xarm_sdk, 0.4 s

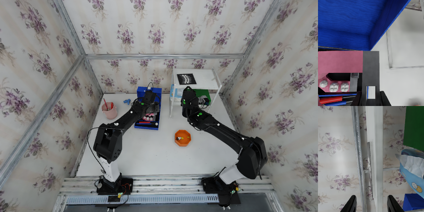R 437 -124 345, 98 -18 -12, -11 6 -99, 40. L 447 77 170, 61 -27 -75, -7 -95 29, 21. Camera -119 65 882, 63 -2 -77, -1 -100 1
right.set_servo_cartesian([437.4, -123.6, 345.3, -96.7, 2.0, -100.4])
right.set_gripper_position(368)
left.set_servo_cartesian([447.4, 76.8, 169.7, 158.8, -36.9, 8.7])
left.set_gripper_position(193)

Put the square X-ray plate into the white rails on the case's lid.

right.set_servo_cartesian([440.7, -124.9, 328.0, -99.1, -0.9, -101.6])
right.set_gripper_position(367)
left.set_servo_cartesian([475.1, 84.3, 122.1, 180.4, -35.2, -6.6])
left.set_gripper_position(0)
